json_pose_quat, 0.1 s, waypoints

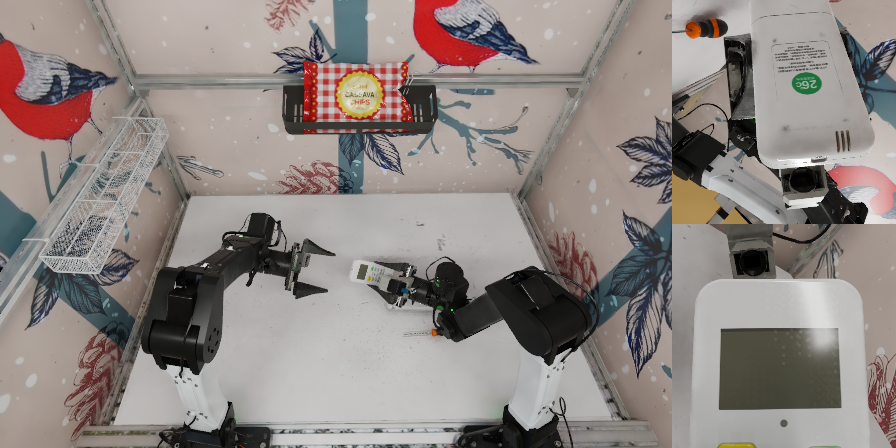R 352 -33 120, 45 89 -9, 72 -30 63, 54. L 327 87 169, -8 -97 -22, 68 -21 70, 84. Camera -126 70 885, 64 -1 -77, -1 -100 0
{"right": {"position": [0.352, -0.033, 0.120], "rotation": [0.142, -0.464, -0.574, -0.660], "gripper": 0.054}, "left": {"position": [0.327, 0.087, 0.169], "rotation": [0.570, 0.736, 0.262, -0.255], "gripper": 0.084}}

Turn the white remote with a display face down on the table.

{"right": {"position": [0.334, -0.030, 0.135], "rotation": [0.154, -0.378, -0.610, -0.679], "gripper": 0.042}, "left": {"rotation": [0.567, 0.737, 0.263, -0.257], "gripper": 0.085}}
